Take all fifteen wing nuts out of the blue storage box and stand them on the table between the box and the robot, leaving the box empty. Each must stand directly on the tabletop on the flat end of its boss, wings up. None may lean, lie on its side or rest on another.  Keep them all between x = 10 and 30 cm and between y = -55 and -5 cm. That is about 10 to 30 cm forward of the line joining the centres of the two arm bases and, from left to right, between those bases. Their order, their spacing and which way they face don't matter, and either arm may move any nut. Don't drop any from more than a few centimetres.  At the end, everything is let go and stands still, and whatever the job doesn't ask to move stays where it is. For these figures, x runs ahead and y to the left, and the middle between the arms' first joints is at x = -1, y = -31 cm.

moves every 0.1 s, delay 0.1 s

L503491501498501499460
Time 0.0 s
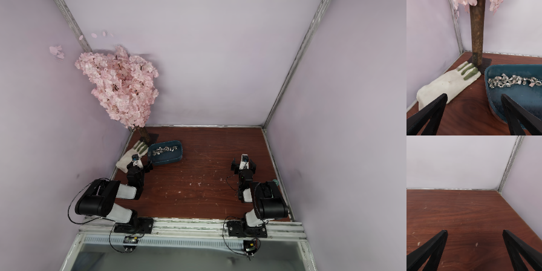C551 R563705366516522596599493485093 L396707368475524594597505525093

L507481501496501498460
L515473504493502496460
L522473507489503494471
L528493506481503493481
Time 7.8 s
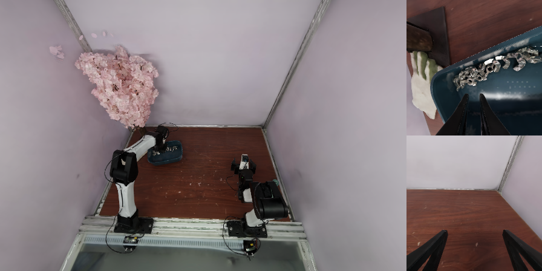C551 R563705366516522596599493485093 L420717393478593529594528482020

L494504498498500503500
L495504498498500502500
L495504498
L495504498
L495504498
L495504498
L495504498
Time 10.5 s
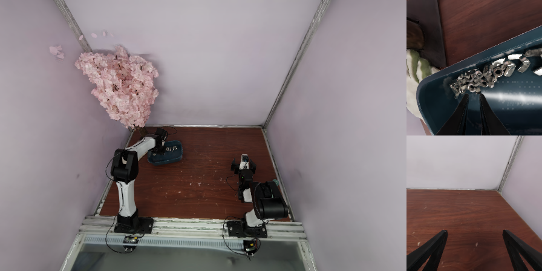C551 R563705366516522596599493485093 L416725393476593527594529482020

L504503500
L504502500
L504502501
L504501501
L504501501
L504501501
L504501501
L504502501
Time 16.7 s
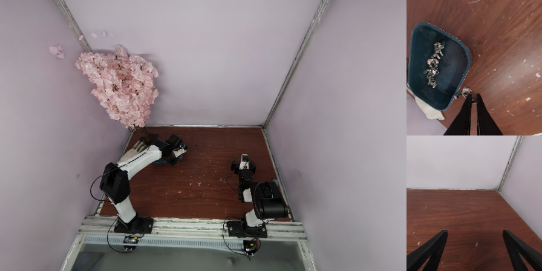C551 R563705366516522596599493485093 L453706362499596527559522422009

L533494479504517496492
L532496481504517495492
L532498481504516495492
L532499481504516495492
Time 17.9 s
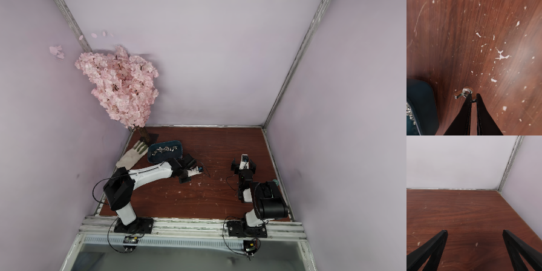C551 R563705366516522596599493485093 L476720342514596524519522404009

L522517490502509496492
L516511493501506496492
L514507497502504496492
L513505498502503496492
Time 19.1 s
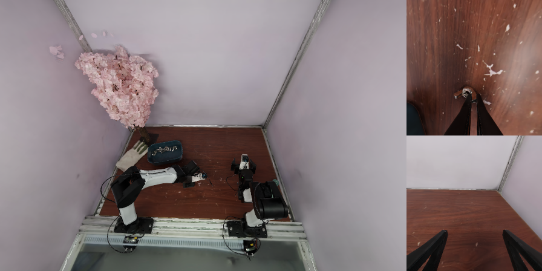C551 R563705366516522596599493485093 L482729341520594527513524404009

L502507491498502501492
L500507490497502502492
L500507490497502502492
L500507490497502502492
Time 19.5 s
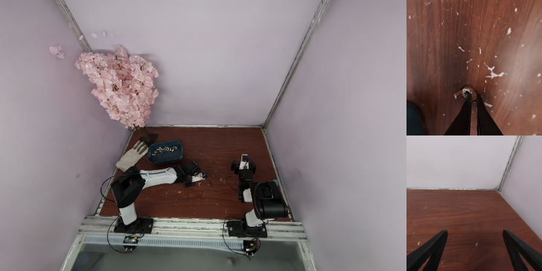C551 R563705366516522596599493485093 L482729341521594527513525404009

L500507490497502502492
L500507490497502502492
L500507490497502502492
L500507490497502502514
L500507490496502501511
L500507491496502501509
L500503493497502501500
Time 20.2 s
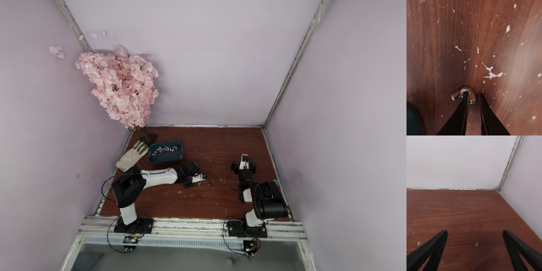C551 R563705366516522596599493485093 L482730340520594527513524404020

L500503493497502501500
L500503492497502501500
L500503492497501501500
L500503493497501501500
L499497492497501501500
L498490490497501501500
L495480491497500500500
L492470492497499500500
L488462499498494498500
L488454509500490496500
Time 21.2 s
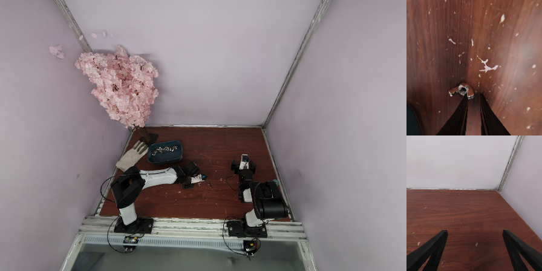C551 R563705366516522596599493485093 L479729337516596523511521403020

L487453517501487494500
L483455523501484494500
L480458522501483495500
L481459521501483495500
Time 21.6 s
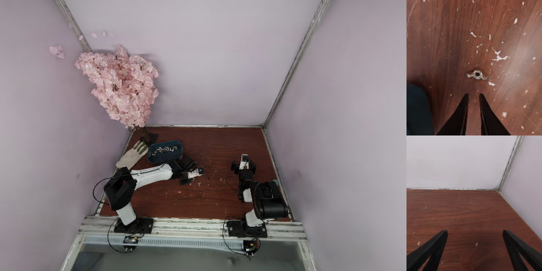C551 R563705366516522596599493485093 L473720344515596524524520405020

L481459521501483494500
L480459522502482494500
L479460522502482494500
L479460522502482494500
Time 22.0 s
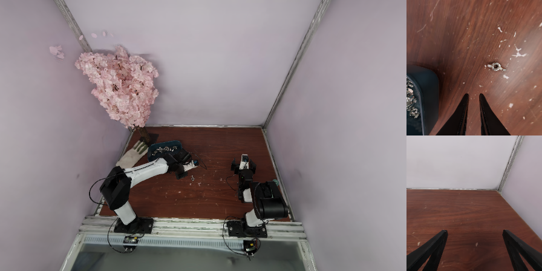C551 R563705366516522596599493485093 L467714351512596526540519410020

L479461522503481494500
L478462523503481494500
L477464523503480494500
L476465524503480494500
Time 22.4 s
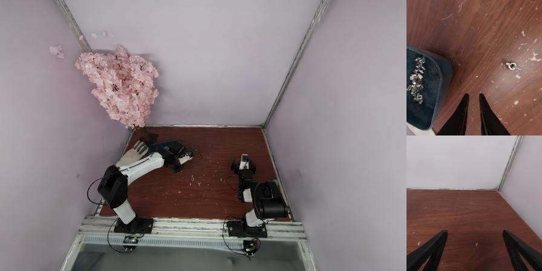C551 R563705366516522596599493485093 L460709358510596528556517419020

L475468525503480494500
L474472524503480494500
L474477524502479495500
L475482524502479495500
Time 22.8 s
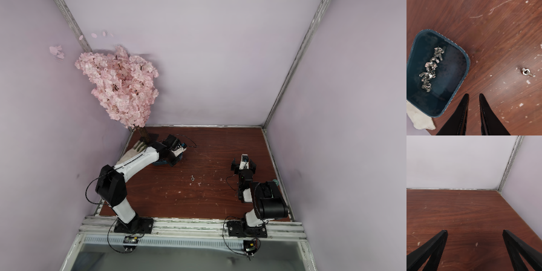C551 R563705366516522596599493485093 L451703366508595531571516432020

L475487526502479495500
L474490526502479495500
L474492526502479495500
L475492527503479495500
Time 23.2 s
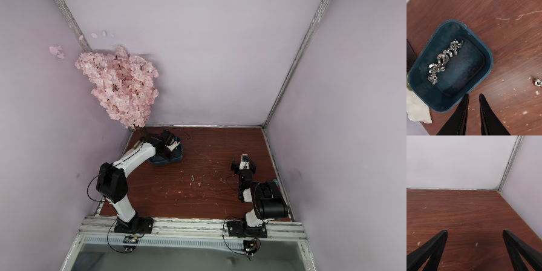C551 R563705366516522596599493485093 L443703374504595531584514447020

L476493528503479495500
L476495529504479495500
L476496529505479495500
L476497529505479495500
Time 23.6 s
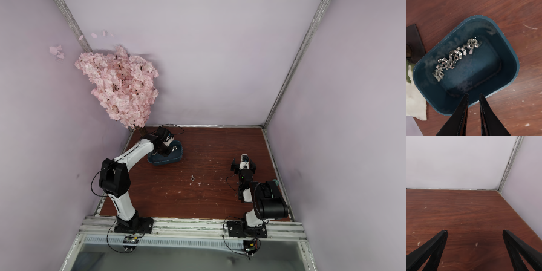C551 R563705366516522596599493485093 L435707381501595530593510464020

L477498531506480496500
L477498533507480496500
L477500532507480496500
L477500531508481497500
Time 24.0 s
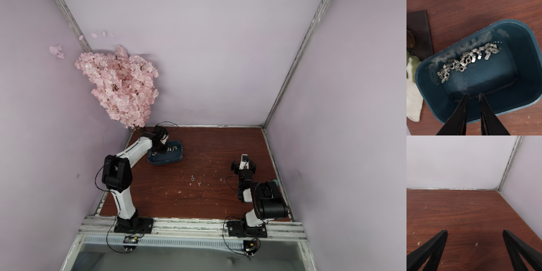C551 R563705366516522596599493485093 L428711388498595530598507482020

L483495526508485498500
L487497522507489499500
L491497519507491499500
L491499518507493499500
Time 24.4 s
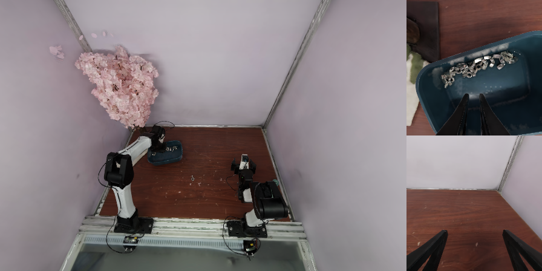C551 R563705366516522596599493485093 L424716392497595531600506492020

L491499516506493500500
L491499512506494500500
L493501509505495500500
L493502507504496500500
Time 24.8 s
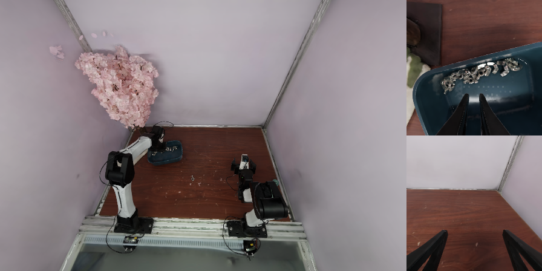C551 R563705366516522596599493485093 L423718394496594533600505496020

L493502507504497501500
L493502507503497501500
L494501506503497501500
L495498506503497501500
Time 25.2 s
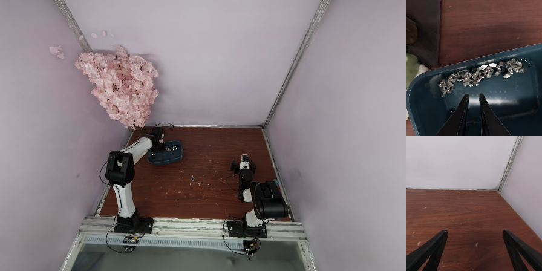C551 R563705366516522596599493485093 L422721394496594533600505496020

L495495505503497501500
L495494505503497501500
L495494505503497501500
L495494505503497501500
L494494505503497501500
L494494504503497501500
L495494504503497501500
L495495504502497501500
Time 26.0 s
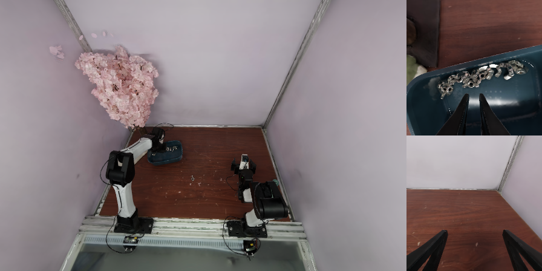C551 R563705366516522596599493485093 L422721395496594534600505496020

L494494504503497501500
L494493505503497501500
L494493505503497501500
L495493505503497501500
L495493505503497501500
L495493505503497501500
L495493505503497501500
L494493504503497501500
L495493504502498501500
L496494504
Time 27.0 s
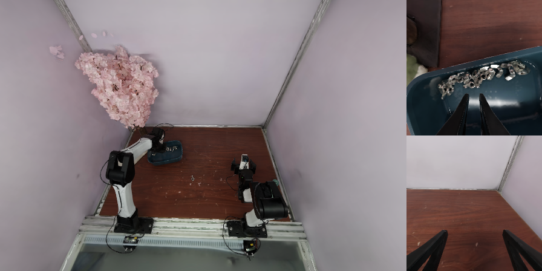C551 R563705366516522596599493485093 L422721395495594534600506498020

L498494503
L498494503
L498494503
L498494503
L499494503
L499494503
L498497503502499500528
L497500504503499501528
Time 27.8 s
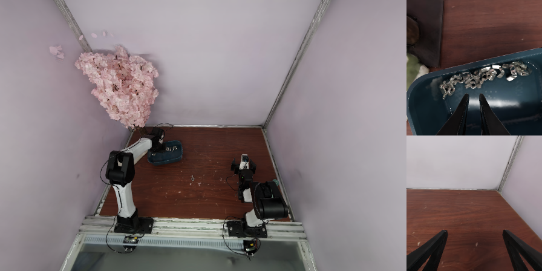C551 R563705366516522596599493485093 L421721395495594534600506498032

L496503504503499501515
L496506503502499501500
L496504502
L497505502
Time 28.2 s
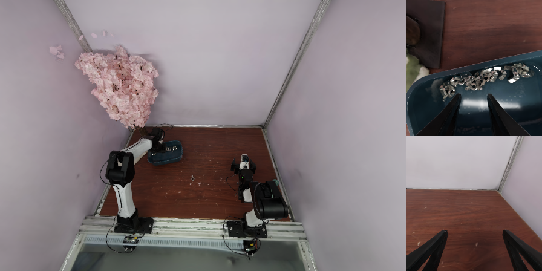C551 R563705366516522596599493485093 L421722396494593536600506499047

L497508501501500501500
L498508500
L498509500
L498508501
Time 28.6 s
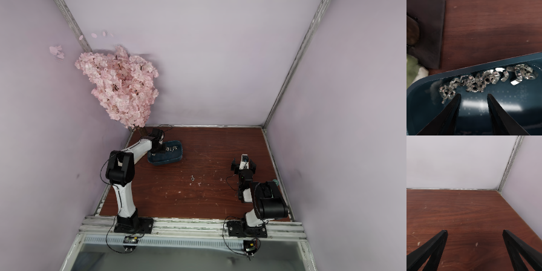C551 R563705366516522596599493485093 L420724396494593536600507499047

L498506501
L498505501
L498503501
L499502500
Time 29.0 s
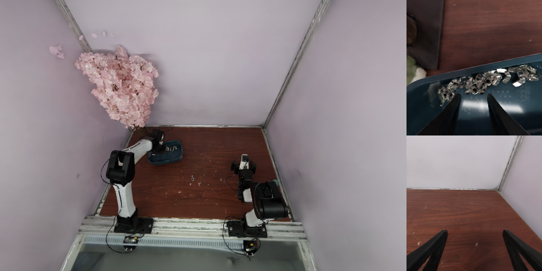C551 R563705366516522596599493485093 L420725396494593537600507499047

L499502500
L499502500
L499502500
L499502500
L499502500
L499502500
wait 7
L499502500
L499504500
L500506500
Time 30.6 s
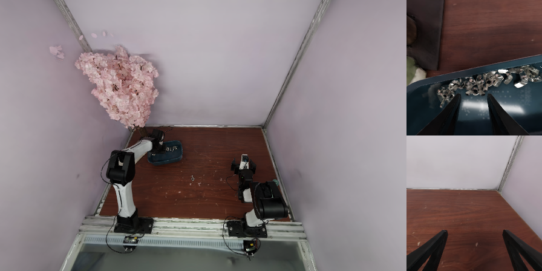C551 R563705366516522596599493485093 L420726396494593537600507499047

L500507500
L501507500
L501506501
L501505502
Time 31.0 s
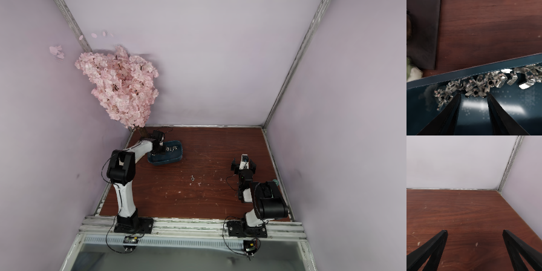C551 R563705366516522596599493485093 L420728396494593536600507499047

L501505502
L501505501
L501505501
L501503501
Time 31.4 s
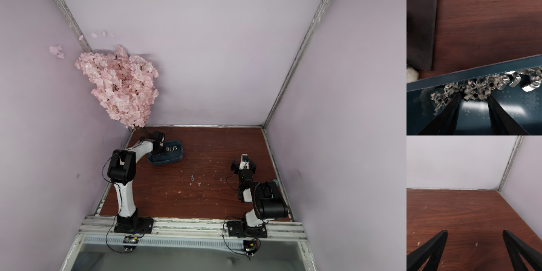C551 R563705366516522596599493485093 L420730396494593537600507499047

hold
hold
hold
hold
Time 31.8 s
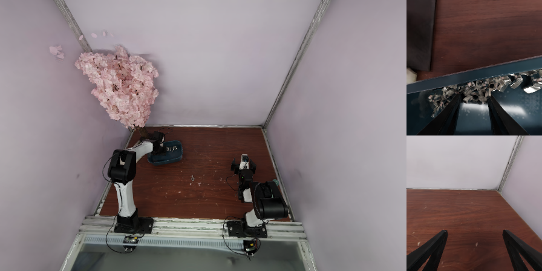C551 R563705366516522596599493485093 L420730396494593537600507499047

L501499500501500500460
L500499500500500501460
L500499500500500500466
L501499499500500500467
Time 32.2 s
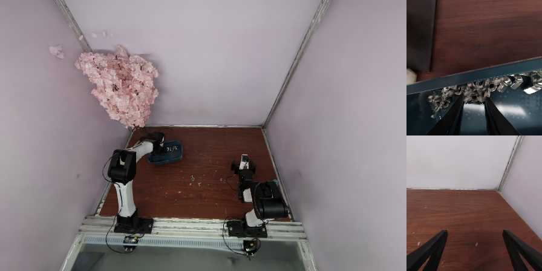C551 R563705366516522596599493485093 L420731396494593537600507499035

L501499499500500500467
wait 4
L500493500
L500487499
L500480500
L500472499
L501463500
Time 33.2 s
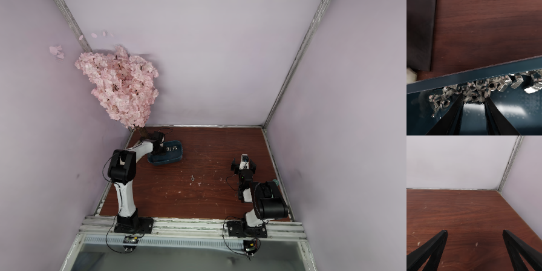C551 R563705366516522596599493485093 L419730395493593535600508499035

L501453503
L504445503505501499490
L506442500506502499490
L512447491508506498490
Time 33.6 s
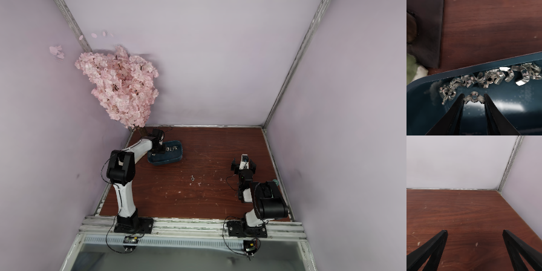C551 R563705366516522596599493485093 L419722395493593535600508499035

L517453485509510498490
L523460479510513497490
L529466478511515496490
L531470481512516495490
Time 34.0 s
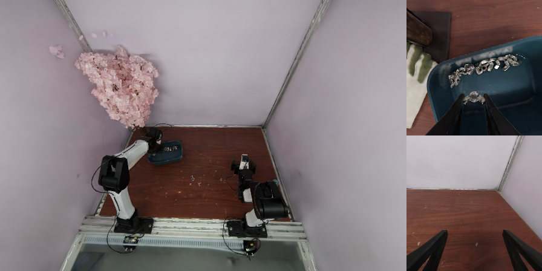C551 R563705366516522596599493485093 L422712388497591541599508491035

L532470484513517495490
L532469485514517494490
L533469485514518494490
L533470484514518494490
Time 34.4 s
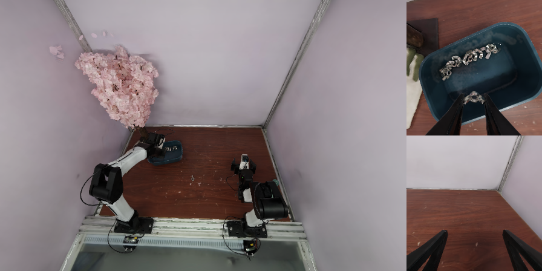C551 R563705366516522596599493485093 L429709379505588547597507477035

L534470483513518494490
L534473482512518494490
L534475481511518494490
L534478480510518495490
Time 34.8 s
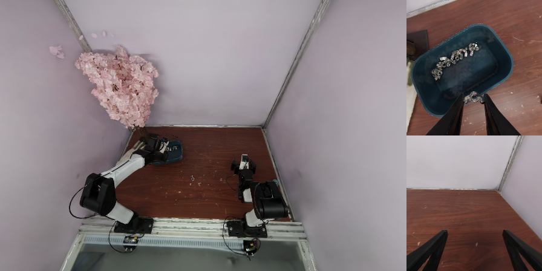C551 R563705366516522596599493485093 L437705372516584552592506462035

L535481479509519495490
L535483478508519495490
L534484477508519495490
L533487477506518496490
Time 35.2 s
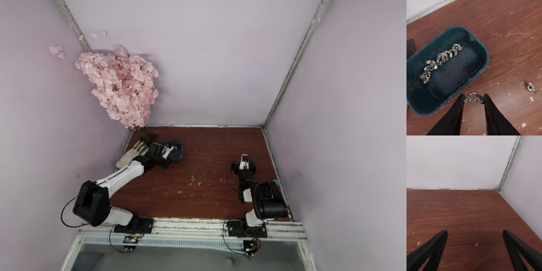C551 R563705366516522596599493485093 L445704363525582551585506448035

L533489477505518496490
L533492477504518497490
L533494476503518497490
L532496476502518497490
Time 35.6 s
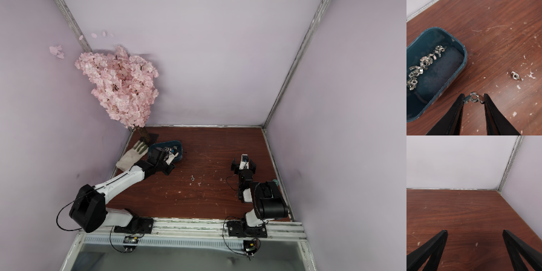C551 R563705366516522596599493485093 L452706354532583546575507434034

L531497476502517498490
L530499476501517498490
L530501476500517498490
L530503477499516499490
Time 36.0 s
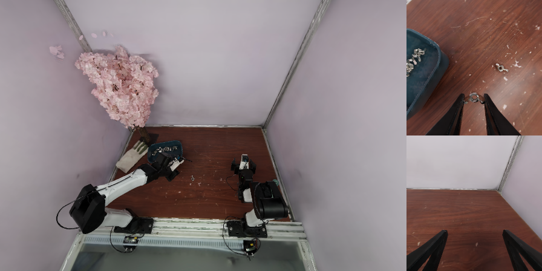C551 R563705366516522596599493485093 L459709346537584539564507423034

L529506476498516500490
L529511475496516501490
L527514475495516501490
L526515475495515501490
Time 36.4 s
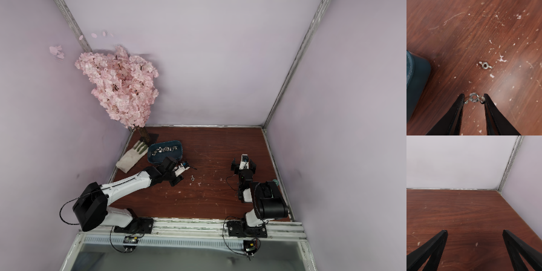C551 R563705366516522596599493485093 L466714339539587530552507415034

L526515474494515502490
L526515475494515502490
L525515476495514501490
L522513482496512500490
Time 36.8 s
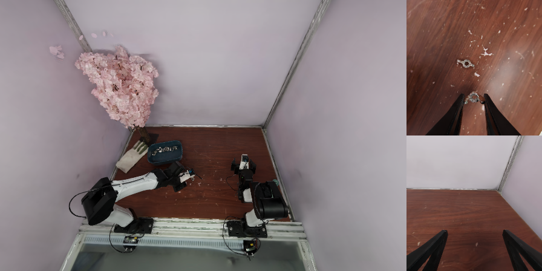C551 R563705366516522596599493485093 L471722330536591519539504408034

L521511488497509498490
L517506493499506497490
L515505496499505496490
L513504497500504495490
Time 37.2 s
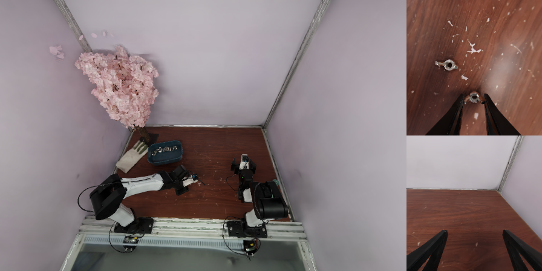C551 R563705366516522596599493485093 L474727328535593515534503406034

L511507497499504496490
L509507496499503496490
L510505497499503496490
L510504497500503495490
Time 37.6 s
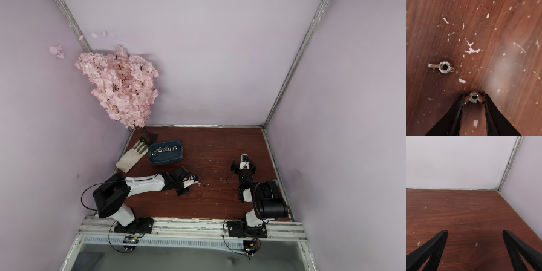C551 R563705366516522596599493485093 L474730328535593515534503406034

L511501497500503496490
L510502497499503496490
L509504496499503497490
L507504495498503497490
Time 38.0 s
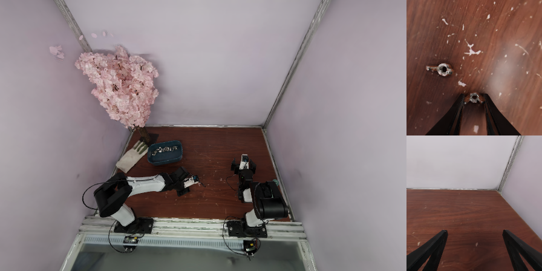C551 R563705366516522596599493485093 L475731328537592516533503406034

L506504494498503498490
L504504493497503499490
L503504492497503499490
L503504492497503499490
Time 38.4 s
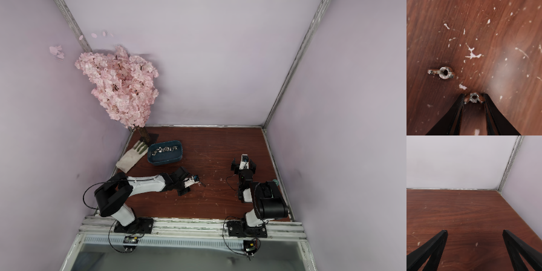C551 R563705366516522596599493485093 L476731329538591517533504406034

L503504492497503499490
L502504492497502500490
L502504492496502500490
L502504492496502500515
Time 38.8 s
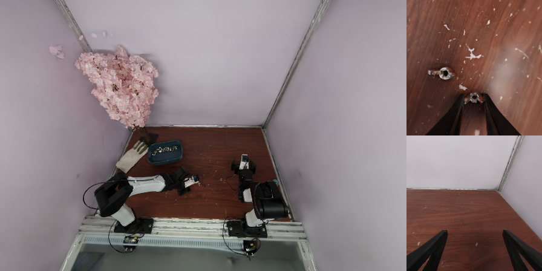C551 R563705366516522596599493485093 L476731329538591517533504406034

L502504492496502500515
L502504492496502500513
L502504491496502500500
L502504491496502500500
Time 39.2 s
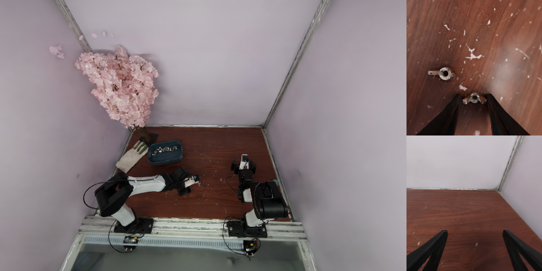C551 R563705366516522596599493485093 L476731329538591517533504406047

L502504491496502500500
L502503491496502500500
L502503491496502500500
L499497491497502500500
L497490491497502500500
L495480490497502501500
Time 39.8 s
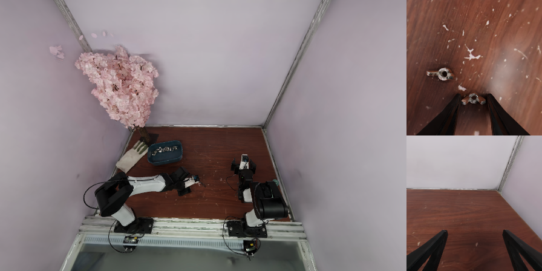C551 R563705366516522596599493485093 L477731328539591516533503406047

L493469490498502500500
L496457495
L502449501501500497500
L502449510501496497500
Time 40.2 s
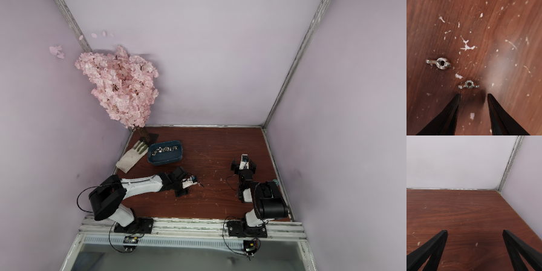C551 R563705366516522596599493485093 L474724326537592513532501405047

L497454514501492497500
L490462520500486498500
L486466527500481498500
L485468533500477497500
